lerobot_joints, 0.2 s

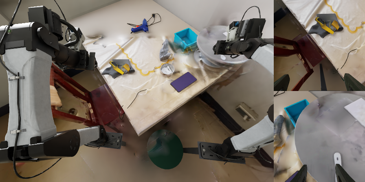R joints 2 106 91 -28 2 1, 520 -301 201, 73 -1 -68, -1 -100 1, 52. L joints 13 77 99 -85 6 11, 272 355 307, 47 1 -88, 2 -100 0, 92. Camera -25 83 675, 45 9 -89, 10 -99 -5
{"right_j1.pos": 1.7, "right_j2.pos": 105.7, "right_j3.pos": 90.7, "right_j4.pos": -28.0, "right_j5.pos": 1.8, "right_j6.pos": 1.0, "right_grip.pos": 56, "left_j1.pos": 13.1, "left_j2.pos": 77.0, "left_j3.pos": 99.0, "left_j4.pos": -84.8, "left_j5.pos": 5.7, "left_j6.pos": 10.5, "left_grip.pos": 100}

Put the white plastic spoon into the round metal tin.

{"right_j1.pos": -4.3, "right_j2.pos": 99.5, "right_j3.pos": 84.8, "right_j4.pos": -29.4, "right_j5.pos": -0.4, "right_j6.pos": -0.7, "right_grip.pos": 57, "left_j1.pos": 13.1, "left_j2.pos": 77.0, "left_j3.pos": 99.0, "left_j4.pos": -84.8, "left_j5.pos": 5.7, "left_j6.pos": 10.5, "left_grip.pos": 100}
